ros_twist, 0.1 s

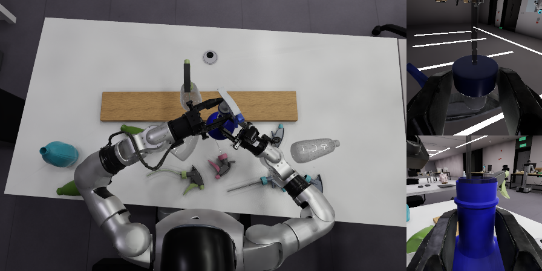R 316 -60 211, 56 80 19, 82 -57 -1, 29. L 314 -61 324, 43 -90 3, 90 43 -3, 33. Camera 140 -20 859, 20 2 -98, 1 -100 -2

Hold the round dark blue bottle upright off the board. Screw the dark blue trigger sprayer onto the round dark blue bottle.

right_twist: {linear: {x: -0.002, y: 0.003, z: 0.006}, angular: {x: -0.01, y: -0.01, z: -0.13}}
right_gripper: {position: 0.000}
left_twist: {linear: {x: 0.001, y: 0.005, z: -0.054}, angular: {x: -0.01, y: -0.01, z: 0.03}}
left_gripper: {position: 0.000}
